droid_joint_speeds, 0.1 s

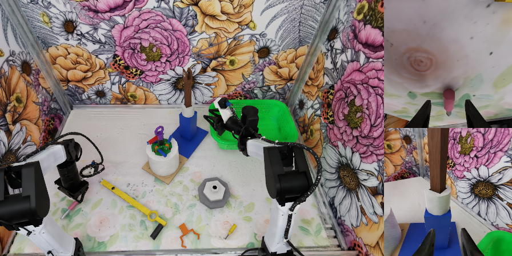R joints 6 112 66 38 -44 -10, 507 -132 194, 63 77 -11, 78 -62 7, 33. L joints 12 99 61 -63 -10 40, 236 380 31, -22 12 -97, -49 -87 0, 43. Camera -145 -50 876, 65 -1 -76, -2 -100 0

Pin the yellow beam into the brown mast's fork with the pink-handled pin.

[0.00, 0.00, 0.00, 0.00, 0.00, 0.00, 0.64, 0.01, 0.00, -0.12, 0.08, -0.01, 0.01, 0.52]
